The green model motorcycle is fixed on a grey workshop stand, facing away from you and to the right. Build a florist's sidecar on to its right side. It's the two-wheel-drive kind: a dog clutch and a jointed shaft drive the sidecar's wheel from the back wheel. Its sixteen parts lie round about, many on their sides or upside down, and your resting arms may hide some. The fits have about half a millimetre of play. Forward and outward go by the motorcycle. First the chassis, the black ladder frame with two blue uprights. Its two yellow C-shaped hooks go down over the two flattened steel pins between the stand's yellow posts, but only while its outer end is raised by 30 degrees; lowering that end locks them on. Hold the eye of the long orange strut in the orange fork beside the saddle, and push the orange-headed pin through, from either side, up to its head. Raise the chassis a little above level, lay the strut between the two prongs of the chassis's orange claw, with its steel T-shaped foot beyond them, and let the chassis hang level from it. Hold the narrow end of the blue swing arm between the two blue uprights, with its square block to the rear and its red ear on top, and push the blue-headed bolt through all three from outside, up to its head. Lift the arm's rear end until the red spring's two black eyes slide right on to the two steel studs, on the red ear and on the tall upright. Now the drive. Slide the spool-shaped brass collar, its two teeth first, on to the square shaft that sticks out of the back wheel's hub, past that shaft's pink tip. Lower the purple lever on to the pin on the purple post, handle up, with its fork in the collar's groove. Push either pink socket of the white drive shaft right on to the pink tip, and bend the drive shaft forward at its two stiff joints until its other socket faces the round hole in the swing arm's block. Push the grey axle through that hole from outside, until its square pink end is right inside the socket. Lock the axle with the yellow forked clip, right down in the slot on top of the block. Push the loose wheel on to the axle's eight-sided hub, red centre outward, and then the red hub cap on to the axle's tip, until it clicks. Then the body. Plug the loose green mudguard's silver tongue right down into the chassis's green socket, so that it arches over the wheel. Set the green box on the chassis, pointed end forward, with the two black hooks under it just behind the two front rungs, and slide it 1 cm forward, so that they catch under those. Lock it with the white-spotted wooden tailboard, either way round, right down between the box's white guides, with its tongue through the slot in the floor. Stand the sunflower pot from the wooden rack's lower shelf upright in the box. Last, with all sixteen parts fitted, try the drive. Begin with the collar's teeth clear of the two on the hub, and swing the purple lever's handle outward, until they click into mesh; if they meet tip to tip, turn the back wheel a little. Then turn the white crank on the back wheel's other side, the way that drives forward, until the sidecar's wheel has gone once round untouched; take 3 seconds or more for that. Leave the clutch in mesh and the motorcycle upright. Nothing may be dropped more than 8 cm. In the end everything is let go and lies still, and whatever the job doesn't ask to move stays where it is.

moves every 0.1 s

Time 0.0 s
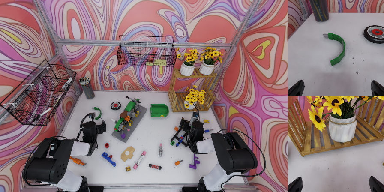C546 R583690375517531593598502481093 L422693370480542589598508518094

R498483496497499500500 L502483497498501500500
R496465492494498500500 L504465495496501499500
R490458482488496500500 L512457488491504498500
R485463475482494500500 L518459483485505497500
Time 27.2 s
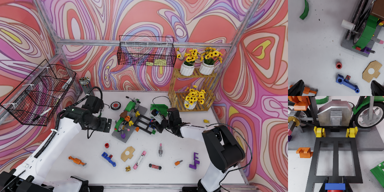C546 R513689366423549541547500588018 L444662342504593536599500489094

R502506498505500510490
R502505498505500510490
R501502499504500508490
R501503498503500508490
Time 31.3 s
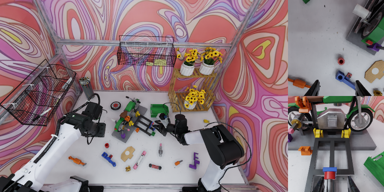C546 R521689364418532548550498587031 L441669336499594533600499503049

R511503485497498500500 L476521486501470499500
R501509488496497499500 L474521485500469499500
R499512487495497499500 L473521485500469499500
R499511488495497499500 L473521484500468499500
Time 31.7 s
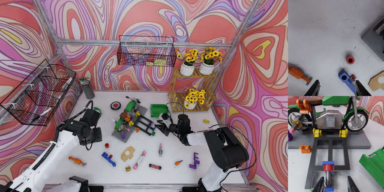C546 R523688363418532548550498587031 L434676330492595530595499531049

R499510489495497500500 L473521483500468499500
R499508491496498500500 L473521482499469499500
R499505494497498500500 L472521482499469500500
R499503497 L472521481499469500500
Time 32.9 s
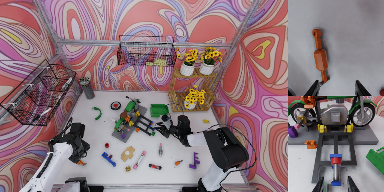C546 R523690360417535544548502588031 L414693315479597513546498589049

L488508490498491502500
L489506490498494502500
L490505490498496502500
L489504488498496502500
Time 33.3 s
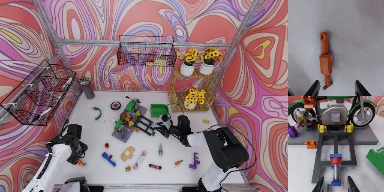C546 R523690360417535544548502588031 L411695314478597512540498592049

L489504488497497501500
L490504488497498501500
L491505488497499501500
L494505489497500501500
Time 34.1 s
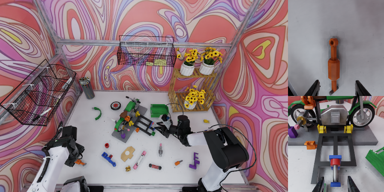C546 R523690361417534544548501588031 L407695311477597511537498593049

L499504494497500500500
L499504494
L500503495
L500502497
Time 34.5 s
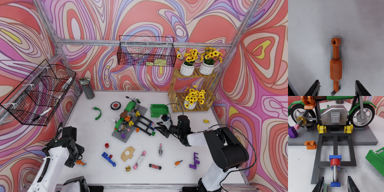C546 R523690361417534544548501588031 L407696310477597510537499593049

L500501498
L500500498
hold
hold
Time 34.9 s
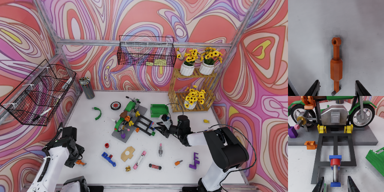C546 R523690361417534544548501588031 L407696310477597510537500593049

hold
hold
hold
hold
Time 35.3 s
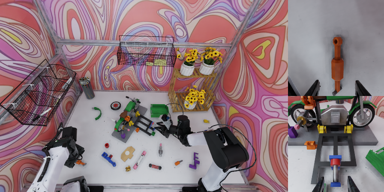C546 R523690361417534544548501588031 L407696310477597509537500593049

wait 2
L497508504502500500500
L496514507503500501500
L496514508503500501500
L495513510504500501500
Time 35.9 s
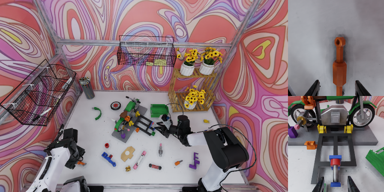C546 R523690361417534544548501588031 L407700309477597508537501593049

L493511511505500501500
L493512509504500501500
L494511508503500501500
L496506509503501500500
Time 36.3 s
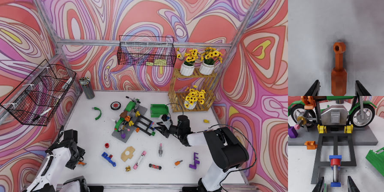C546 R523690361417534544548501588031 L406703310477597508537501593049

L496505507
L497506504502500500500
L498509501
L499508501500499499500
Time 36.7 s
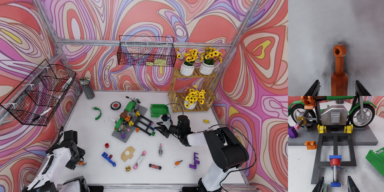C546 R523690361417534544548501588031 L405705310476597508536501593049

L499505503
L499502505
L499500505
L499500505503500500500
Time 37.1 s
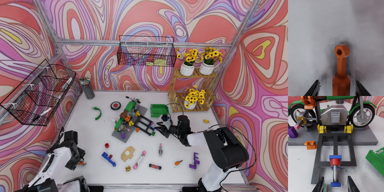C546 R523690361417534544548501588031 L405706310477597507536502593049

L499500505
L499500504
L500500502
hold
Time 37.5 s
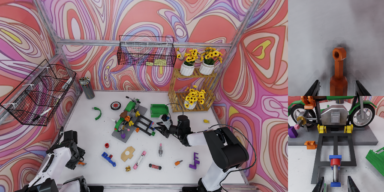C546 R523690361417534544548501588031 L405706311476597509536501593049

hold
L501500501500500499460
L501500501500500499460
L500500500500500500470
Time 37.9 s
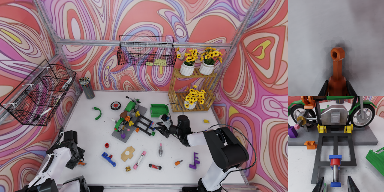C546 R523690361417534544548501588031 L405706311477597509536500593022

L500500500500500500479
L500500500500500500479
L500500500500500500479
R500490499498499501494 L500490500
R500479499496498502494 L500480500
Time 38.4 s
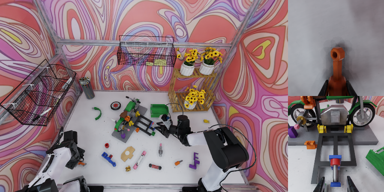C546 R523690361417535544548502588028 L405706310477597509536500593022

R501464497491496504500 L505474506504501499490
R501451495488495506500 L509471513507502497490
R502453493486494506500 L512477512507502496490
R503459489481494506500 L518483516509502495490
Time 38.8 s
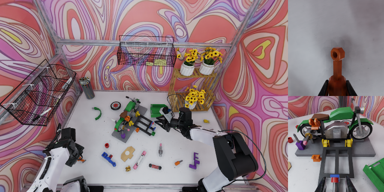C546 R521675363414533538543508590026 L407699314479596516538493592022

R504465484477493506500 L522486521512502494490
R503465482476493506500 L523486525515502493490
R503459482477493507500 L523485529517501492490
R502456480477493507500 L523484532519502492490
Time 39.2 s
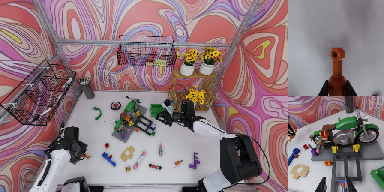C546 R521663362410534527537525590026 L413696319485595528541480589022

R502457480478493507500 L523485533519502492490
R501456478477493508500 L524484533519502492490
R500455477477492508500 L525485532519502491490
R500456477477493508500 L525486530518503491490
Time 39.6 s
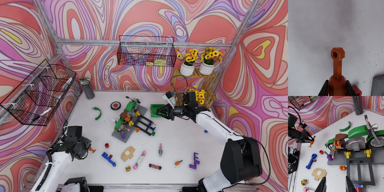C546 R520649359407532516529540587026 L420693327493590543543464583022

R499457477477492508500 L525484530518503490490
R499461477475492507500 L527481531519503490490
R499464478474493507500 L527480530519504490490
R497464476474493507500 L528477529519504490490
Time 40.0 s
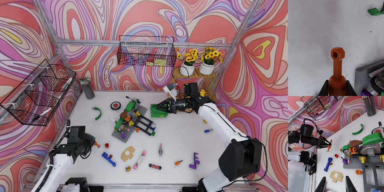C546 R518634356404527506520555581026 L427689334503583555543449575022

R496463474473493507500 L528475528519504489490
R495463475475492507500 L528474527519504489490
R491462473475492507500 L529472526520505489490
R489462471474491507500 L530470525520506489490
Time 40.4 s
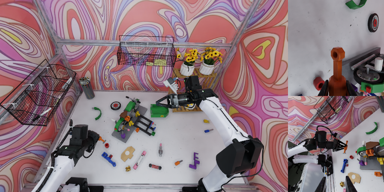C546 R516622351402522496512569572026 L435685339513574566541435564023

R489463471475492507500 L529469524519506489490
R486458467473491508500 L533463525521507487490
R482455463471490509500 L537458524523508485490
R477450455471489510500 L541452522525509484490
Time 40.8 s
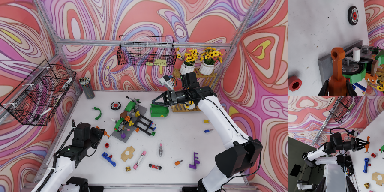C546 R509613344402513485503585553026 L444678345524561575538423551023

R475446449473489511500 L542446520527510483490
R475451450477489511500 L538445517526509483490
R473458454479490511500 L534446514524508484490
R473466457480491510500 L530449510521507485490
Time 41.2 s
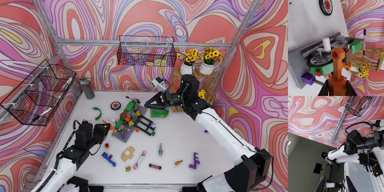C546 R501604332404501474492594532026 L454668348537543582531411532023

R473480457482493509500 L529449506521508486490
R475490460486495509500 L528449504521508485490
R481495469490499509500 L526451502520508486490
R492492484495502507500 L527446499521509485490
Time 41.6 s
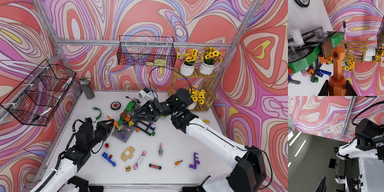C546 R491606321407492465486598516026 L460660349545529584525405519023

R500489494498504506500 L528442496522510484490
R505487499501504505500 L524448495519509486490
R505490499501504504500 L523447492520509485490
R505493499500503503500 L523444489520509484490
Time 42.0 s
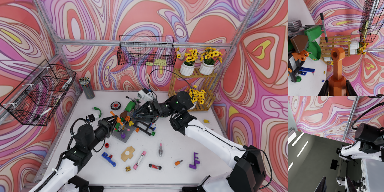C546 R490605320407489466483597515026 L467648348555510583514401502023

R505494499500503502500 L520450489519508486490
R504495499 L519447486519509485490
R503496500 L517445484520509484490
R502499501 L515450485518508485490
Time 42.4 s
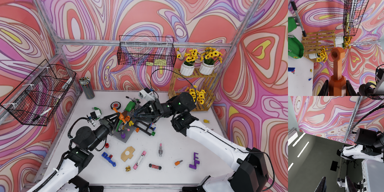C546 R491603319406487468481597516026 L472637346560492580503401488023

R500502502 L514448481519509484490
R500503501 L513445478520509484490
L511450479518509485490
L509448476519509484490
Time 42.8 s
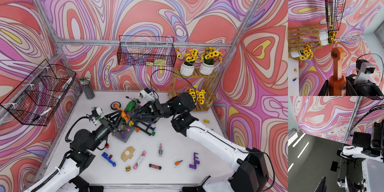C546 R491603319406487468481597516026 L476628342563477574492403477023

L507445473520509483490
L506450474518508485490
L503448472519508484490
L500449472518507484490
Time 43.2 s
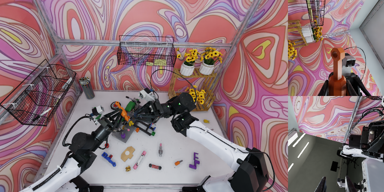C546 R491603319406487468481597516026 L478617337564460565479409465023

L500450472518507484490
L498458477514506486490
L497460479513505487490
L496462480512505488490
